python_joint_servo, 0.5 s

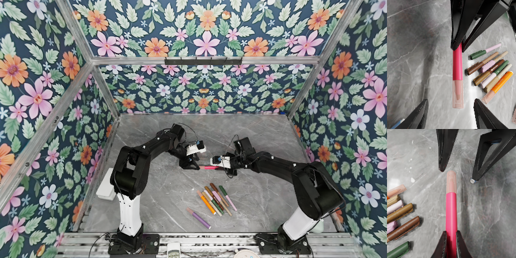R joints 25 97 53 -12 -35 -59, 314 -55 86, 16 71 -69, 97 -1 22, 14. L joints -21 114 80 -45 47 57, 330 45 97, -15 -72 -68, -97 -1 23, 56. Camera -113 57 903, 64 1 -77, 0 -100 -1
right.servo_j([0.432, 1.701, 0.925, -0.203, -0.611, -1.031])
right.gripper.move(0.014)
left.servo_j([-0.366, 1.987, 1.396, -0.781, 0.826, 1.003])
left.gripper.move(0.056)

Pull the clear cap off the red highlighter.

right.servo_j([0.455, 1.725, 0.933, -0.174, -0.599, -1.020])
right.gripper.move(0.000)
left.servo_j([-0.395, 2.015, 1.360, -0.749, 0.808, 0.973])
